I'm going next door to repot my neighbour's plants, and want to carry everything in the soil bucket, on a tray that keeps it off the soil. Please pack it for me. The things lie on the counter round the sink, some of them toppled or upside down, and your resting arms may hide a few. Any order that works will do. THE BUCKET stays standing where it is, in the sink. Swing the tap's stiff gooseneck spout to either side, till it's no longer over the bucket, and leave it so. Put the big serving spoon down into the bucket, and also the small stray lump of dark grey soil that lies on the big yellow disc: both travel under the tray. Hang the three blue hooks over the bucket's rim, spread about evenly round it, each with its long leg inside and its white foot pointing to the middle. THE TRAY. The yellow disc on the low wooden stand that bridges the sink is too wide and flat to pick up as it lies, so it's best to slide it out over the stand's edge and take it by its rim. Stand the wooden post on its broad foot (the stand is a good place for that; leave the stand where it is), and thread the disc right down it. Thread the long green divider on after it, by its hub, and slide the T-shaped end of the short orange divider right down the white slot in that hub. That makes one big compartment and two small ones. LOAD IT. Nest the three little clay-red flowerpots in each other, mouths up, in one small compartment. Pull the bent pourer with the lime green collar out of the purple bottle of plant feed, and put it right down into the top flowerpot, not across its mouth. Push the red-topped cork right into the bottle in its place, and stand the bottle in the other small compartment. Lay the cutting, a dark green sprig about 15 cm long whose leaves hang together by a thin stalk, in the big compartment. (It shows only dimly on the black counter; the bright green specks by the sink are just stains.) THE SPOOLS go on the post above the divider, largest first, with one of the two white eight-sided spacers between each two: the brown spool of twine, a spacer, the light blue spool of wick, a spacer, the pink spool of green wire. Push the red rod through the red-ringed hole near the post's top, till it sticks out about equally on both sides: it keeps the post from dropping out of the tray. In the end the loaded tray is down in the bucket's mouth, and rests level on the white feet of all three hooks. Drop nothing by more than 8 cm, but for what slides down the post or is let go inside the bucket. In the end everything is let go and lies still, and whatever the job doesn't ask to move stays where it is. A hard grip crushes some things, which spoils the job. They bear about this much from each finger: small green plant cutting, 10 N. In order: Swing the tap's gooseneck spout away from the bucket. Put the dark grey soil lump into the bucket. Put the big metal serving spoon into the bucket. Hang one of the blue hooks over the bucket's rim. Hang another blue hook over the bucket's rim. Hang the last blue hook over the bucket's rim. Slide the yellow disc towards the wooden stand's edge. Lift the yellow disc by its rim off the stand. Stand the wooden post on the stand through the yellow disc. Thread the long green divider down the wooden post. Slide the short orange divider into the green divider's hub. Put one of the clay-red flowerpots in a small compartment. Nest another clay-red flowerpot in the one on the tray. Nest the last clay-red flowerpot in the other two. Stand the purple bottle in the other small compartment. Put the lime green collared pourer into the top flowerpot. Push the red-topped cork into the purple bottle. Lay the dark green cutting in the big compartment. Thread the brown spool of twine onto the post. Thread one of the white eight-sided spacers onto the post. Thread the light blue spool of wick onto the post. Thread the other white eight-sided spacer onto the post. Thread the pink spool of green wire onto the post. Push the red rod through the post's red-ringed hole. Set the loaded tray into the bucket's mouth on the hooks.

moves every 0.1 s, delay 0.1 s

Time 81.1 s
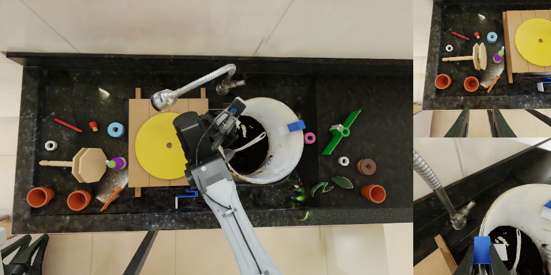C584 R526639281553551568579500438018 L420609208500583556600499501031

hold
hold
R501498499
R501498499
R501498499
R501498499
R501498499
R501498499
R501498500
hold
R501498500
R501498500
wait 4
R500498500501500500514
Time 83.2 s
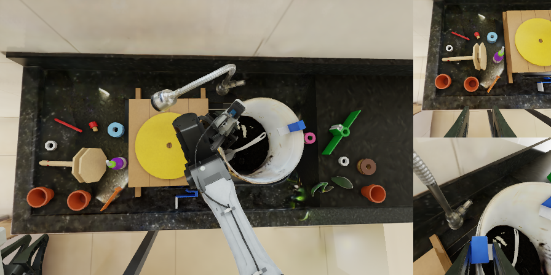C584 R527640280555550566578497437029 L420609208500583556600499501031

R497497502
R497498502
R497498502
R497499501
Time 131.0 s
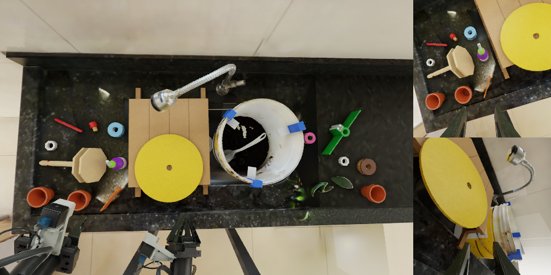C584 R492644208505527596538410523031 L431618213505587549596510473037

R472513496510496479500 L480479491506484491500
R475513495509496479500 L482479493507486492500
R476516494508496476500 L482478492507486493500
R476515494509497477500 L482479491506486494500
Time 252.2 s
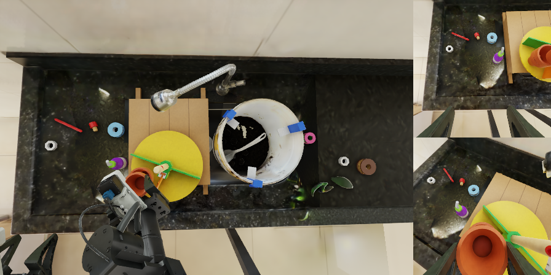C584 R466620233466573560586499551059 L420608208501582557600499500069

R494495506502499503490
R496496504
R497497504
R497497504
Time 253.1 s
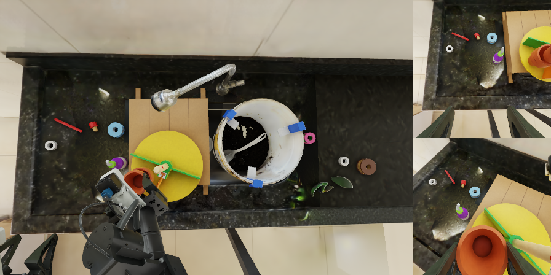C584 R465620234464572560585500552059 L420608208501582557600499500069

R498495502
R499496501
R499498501
hold
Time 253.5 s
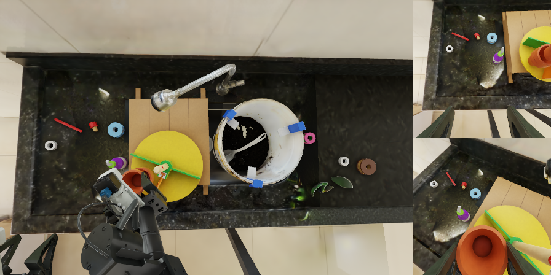C584 R464619234463571560585500552059 L420608208501582557600499500069

hold
hold
hold
R502504499
R503506499498499499490
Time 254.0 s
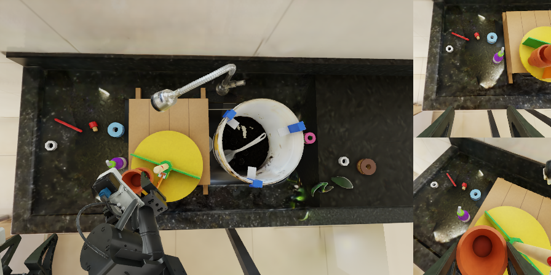C584 R464618234463570561585500552059 L420608208501582557600499500069

R504508498497499498490
R504512498498499498490
R502513498
R502512497
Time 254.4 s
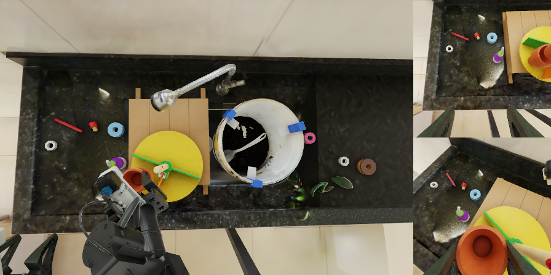C584 R464618235462570561585501552059 L420608208501582557600499500069

R503517496498500498490
R504520496497500498490
R505522495497500497490
R506525493496500496490
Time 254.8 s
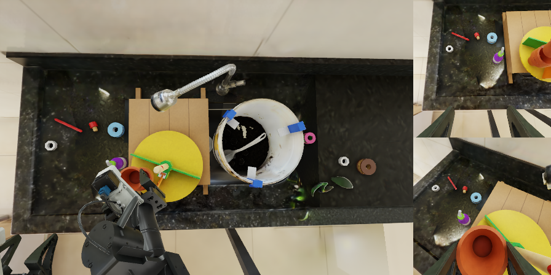C584 R463618236461569562585501552059 L420608208501582557600499500069

R506526494497500497490
R506524494497500497490
R506525493496500496490
R506525493496500496490
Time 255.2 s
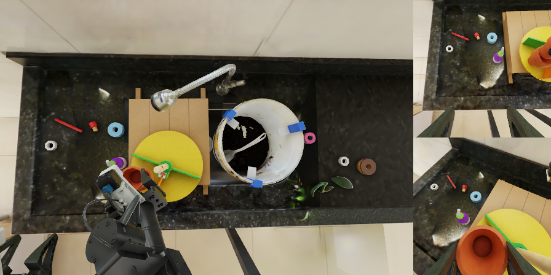C584 R463620236461569562585501552059 L420608208501582557600499500069

R506525493496500497490
R507528493496500496490
R508531492496500496490
R508531492495500495490
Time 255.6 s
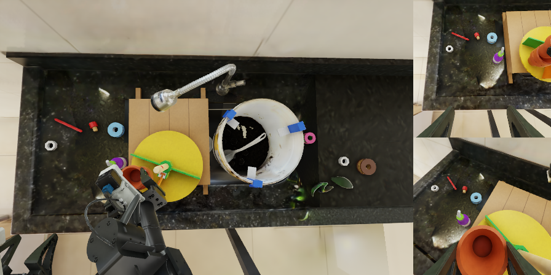C584 R462621237460567563585502552059 L420608208501582557600499500069

R509530491495500494490
R509527491495500495490
R508521492496500496490
R507517493496500496490
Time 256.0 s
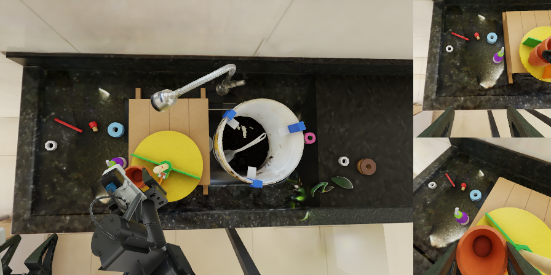C584 R463624236461569562585501552059 L420608208501582557600499500069

R507516493496500496490
R506513494497500497490
R504510496
R502505498
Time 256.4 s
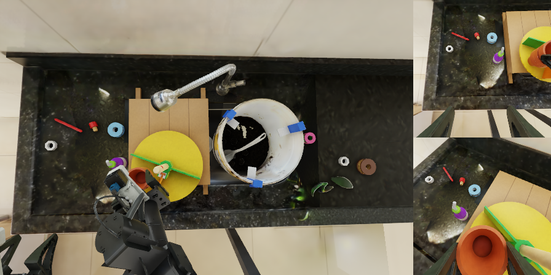C584 R465628234463572559585500553059 L420608208501582557600499500069

hold
R500501499500500500514
R500500499500500500510
R500501499500500500508
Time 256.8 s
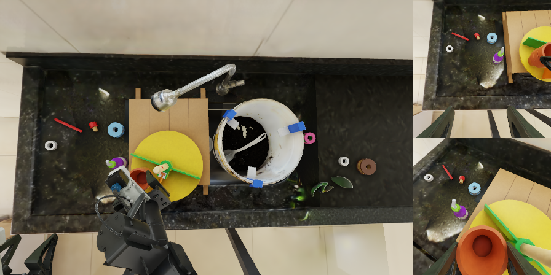C584 R465629234463572559585500553070 L420608208501582557600499500069

hold
hold
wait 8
R502489493 L505513508499502501486
R504481485500500501500 L509525516497504502486
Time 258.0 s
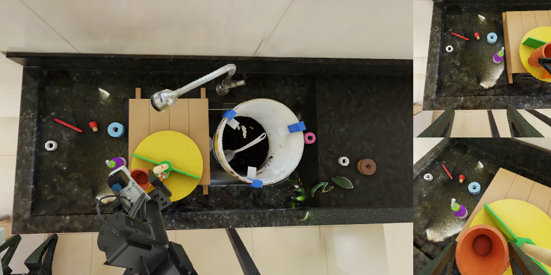C584 R465629234463572559585500553069 L420608209500582558600500500061

R506471480501500502500 L513538520494506502494
R503465481503500504500 L514542512491505500500
R515466487503503504500 L514542512492505500500
R531475492501506501500 L515541515494506500500
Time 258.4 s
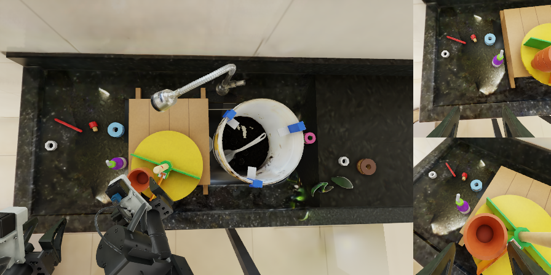C584 R467623229462572559584501554069 L423615216501583556600503494055

R542481495500508500500 L518546518494508500500
R546482498500508500500 L519550516492508499500
R548483497500507500500 L520549516493509499500
R546485495500506500500 L520549516493509500500
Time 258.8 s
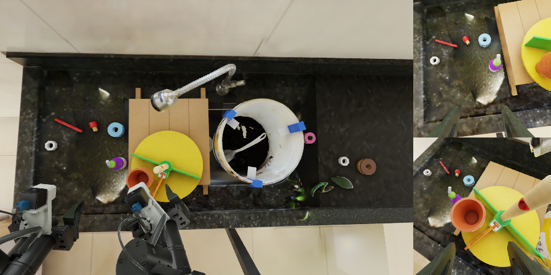C584 R480621226467574559588501548069 L427627224505584555599503487055

R545487493500506500500 L522545518494510499500
R544488492499505500500 L523542520495511499500
R544489492499505500500 L524538523497512498500
R529489495 L520525516498510498500
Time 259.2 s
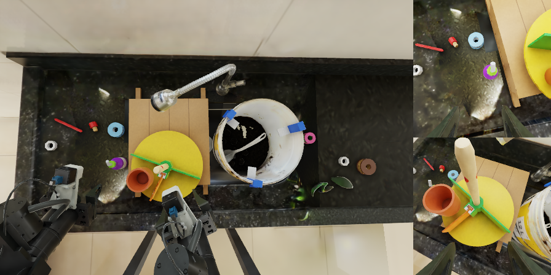C584 R496619224473575560592501540069 L432639232509586551598502479055

R528490494500503500500 L517525512498508498500
R533492492499503500500 L515527513498507499500
R542491492499504499500 L516536513497508499500
R529489495 L514529508496507499500
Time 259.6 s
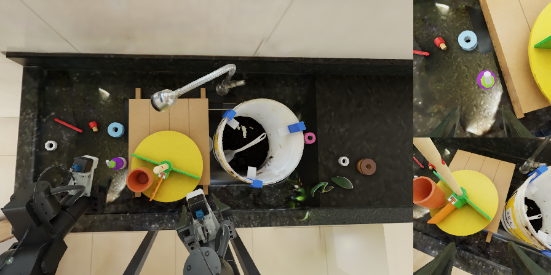C584 R507619222477577560594501534069 L435648235512587548597500475055

R528489494501502500500 L510516506499505499500
R533492492499502500500 L507506509502504500500
R542492491499504499500 L506504510503503500500
R528491494 L507506506501503500500
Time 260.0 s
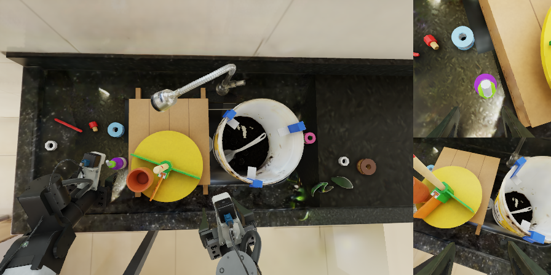C584 R519617220482578560596501528069 L435651237512587548596501474055

R527491493500501500500 L507506504
R532493491499502500500 L507505503499503500500
R540492491499503499500 L507505503499503500500
R526491493 L507505503
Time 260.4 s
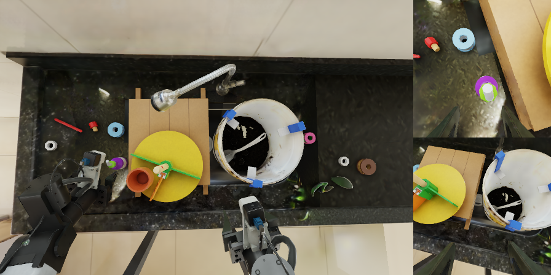C584 R530615218486579560598501522069 L435651238512586549596501474055

R525492493500500500500 L508506502499503500500
R530494491498501500500 L506505501
R539493490498503499500 L504502501
R525492493 L501499501
